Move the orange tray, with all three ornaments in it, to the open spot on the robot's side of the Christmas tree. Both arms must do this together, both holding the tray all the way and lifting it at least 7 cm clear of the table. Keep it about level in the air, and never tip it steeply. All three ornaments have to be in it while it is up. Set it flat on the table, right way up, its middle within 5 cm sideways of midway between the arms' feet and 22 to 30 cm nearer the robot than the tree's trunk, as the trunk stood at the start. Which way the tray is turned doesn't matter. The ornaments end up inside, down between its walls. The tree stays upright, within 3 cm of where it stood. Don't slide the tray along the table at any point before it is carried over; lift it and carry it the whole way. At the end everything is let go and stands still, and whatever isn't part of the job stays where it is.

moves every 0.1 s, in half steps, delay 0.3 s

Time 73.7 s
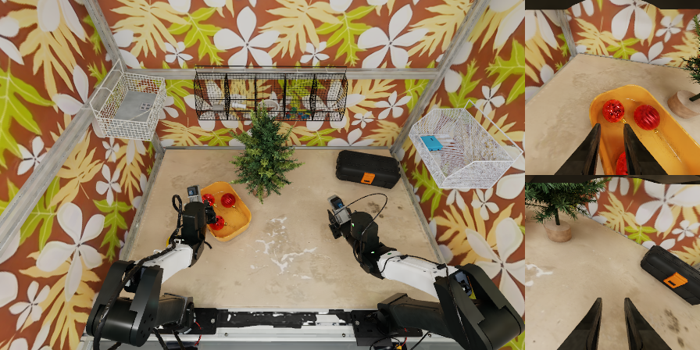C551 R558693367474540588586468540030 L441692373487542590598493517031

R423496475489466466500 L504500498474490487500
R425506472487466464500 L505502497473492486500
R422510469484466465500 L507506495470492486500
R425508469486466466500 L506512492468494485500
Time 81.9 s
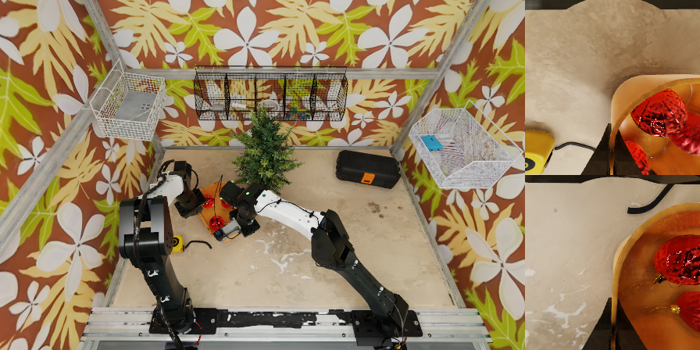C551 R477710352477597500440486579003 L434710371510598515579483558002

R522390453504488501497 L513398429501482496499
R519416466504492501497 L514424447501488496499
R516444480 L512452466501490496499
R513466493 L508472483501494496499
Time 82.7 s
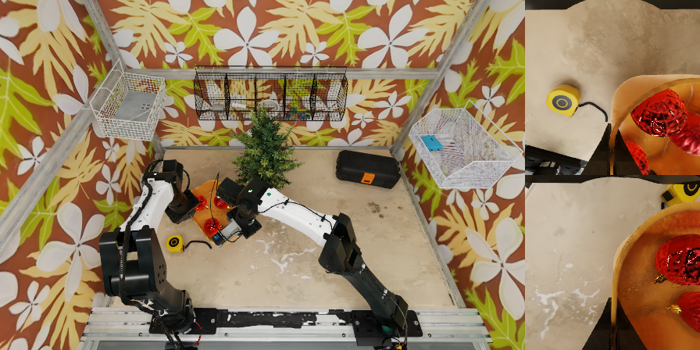C551 R478695343476597498433485573003 L434693358506598517574484566002

R506476502 L506482499504496495499
R502484504 L503488502
R499492504 L501494506
R496494505 L499496507
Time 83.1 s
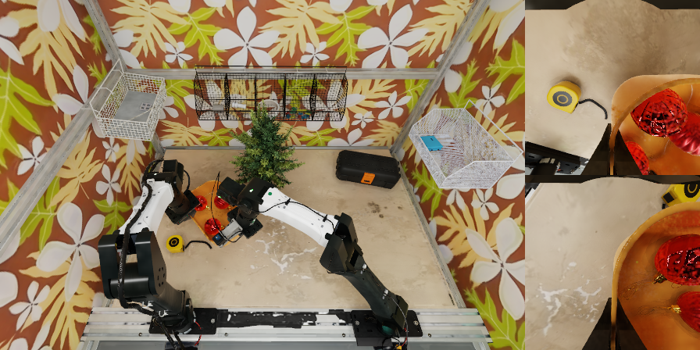C551 R479693342476597498432485572003 L435692357506598517573484567002

R496494505 L499496507
R498496503 L499498507
R496498502 L499500507
R496498502 L501500506
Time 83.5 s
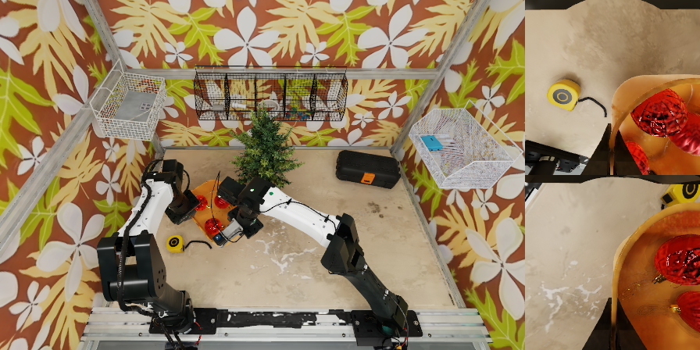C551 R479692342477597499432484572003 L435691357507598517572483567002

hold
hold
R501490488 L504492488498498499499
R507480478499498502497 L508482473498496499499
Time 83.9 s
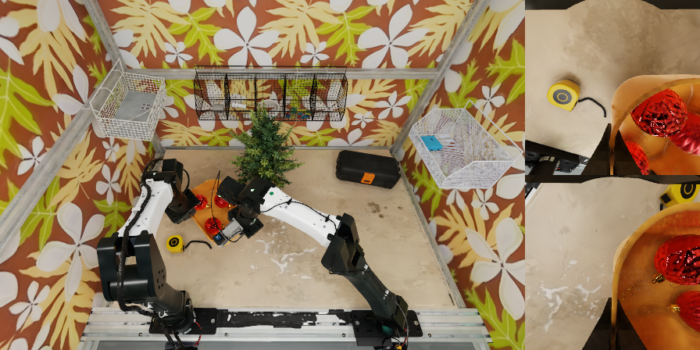C551 R479692342476597500432484572003 L435691357507598518573483567002

R517472462 L516474454
R525468449500496500497 L523470439500492500499
R536476435 L532478424500492500499
R541488425 L539492416497494500499
R545500424494502501497 L545504421496498502499
R547504428494506501497 L547508428
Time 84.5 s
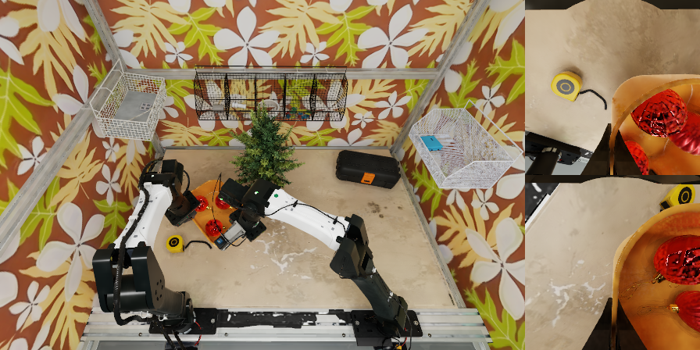C551 R482687337476597501431482570003 L438686352508598519572482567003

R549506432496508502497 L552510437498502503499
R549508434497510500497 L553510443500504503499
R553508440497512500497 L558510449500506503499
R556508442497514500497 L562510454500508503499
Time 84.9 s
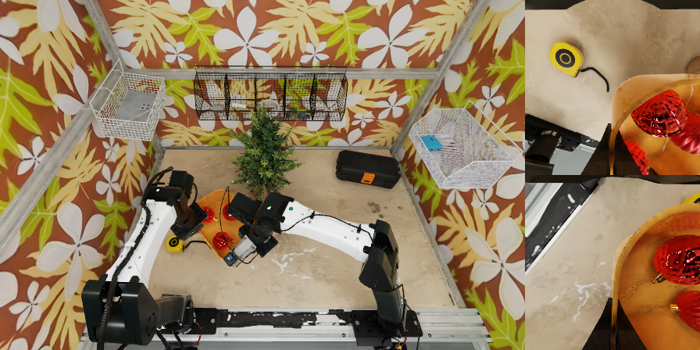C551 R490685325476597501432482571003 L446684340509598517573482566002

R561508449497516500497 L567510464502508504499
R564508454499516502497 L572512470502510504499
R567508464499516502497 L574512477502510504499
R566508471499516502497 L575512485503510505499
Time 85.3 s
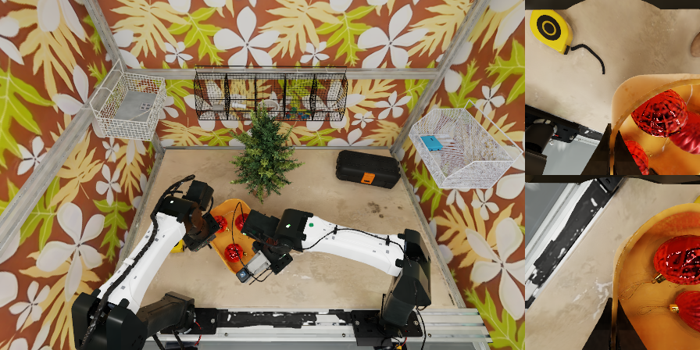C551 R501685314476597502436483575003 L458684332510598516576482562002

R567506479499516502497 L578510501503510505499
R568504488502516501497 L581506510506510505499
R567502499502516501497 L578506521506510505499
R567502509504516501497 L579506529508510503499
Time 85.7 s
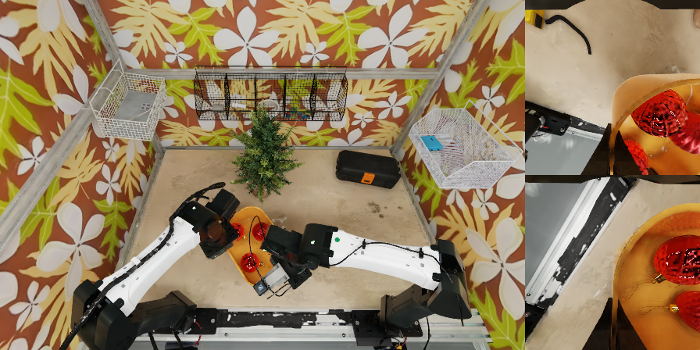C551 R513686306476597502441484579003 L471685327511598514580483557002

R565504524504514501497 L576508542509508505499
R565506534504512501497 L573510550509508505499
R552520547504510501497 L560526560509506505499
R541534555502508501497 L547540563508504503499
